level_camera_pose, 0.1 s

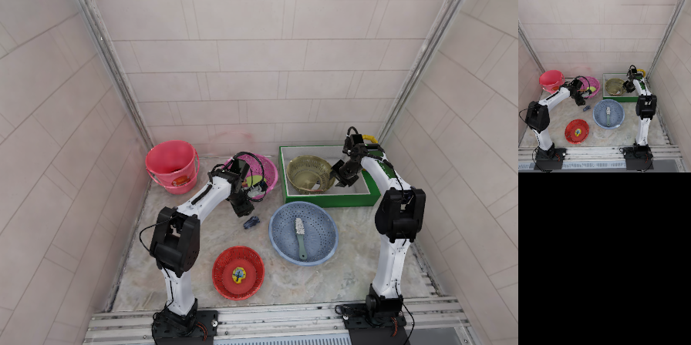R 324 780 615, -22 95 23, -66 -32 68, 33. L -52 794 498, 22 95 20, -44 -9 89, 64. Camera 909, 0 76 65, 100 -1 0
R581695404478595523434468568033 L487699375522595520456491589064

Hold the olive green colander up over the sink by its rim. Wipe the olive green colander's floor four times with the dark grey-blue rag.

R581695404478595523434468568031 L486702372525595517444500583063
